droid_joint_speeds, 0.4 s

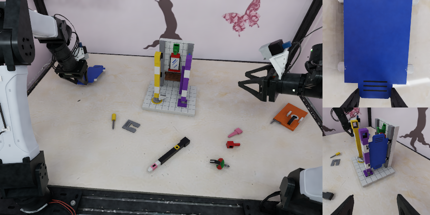R joints -15 73 41 -13 -64 -42, 316 -229 191, 52 80 -31, 84 -55 0, 59. L joints 9 122 93 -48 10 14, 456 347 43, 25 -12 -96, -13 -99 9, 44. Camera -193 5 543, 72 2 -69, 5 -100 3

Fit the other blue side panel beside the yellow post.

[0.00, 0.00, 0.00, 0.00, 0.00, 0.00, 0.36, -0.18, 0.33, 0.93, -0.83, 0.79, -1.42, 1.00]
